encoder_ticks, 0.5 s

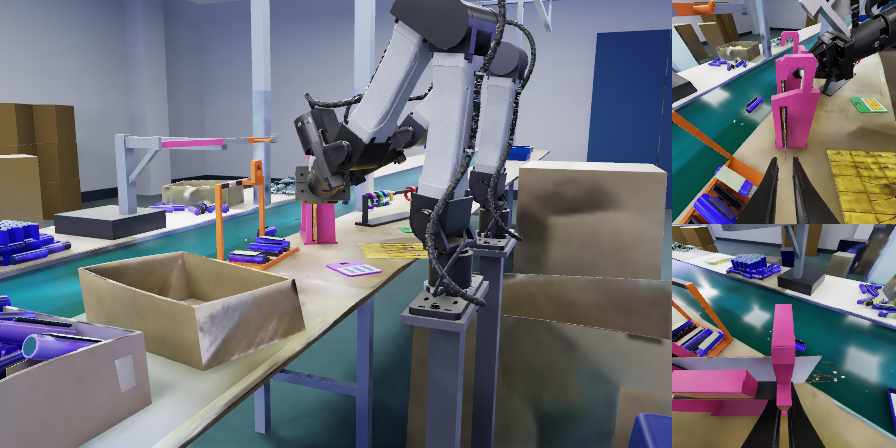R joints -7 83 33 19 -33 -19, 382 -172 118, 77 47 -44, 52 -85 0, 8. L joints -19 84 27 29 36 18, 311 8 115, 49 -79 -37, -86 -52 -2, 17. Camera -165 1025 258, 39 -90 -18, -92 -39 0
1972,2995,2419,2263,1667,1828,8,1828,3003,2358,2381,2456,2254,17

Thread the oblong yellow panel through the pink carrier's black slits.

1972,2995,2419,2255,1679,1820,0,1830,2996,2343,2357,2450,2261,18
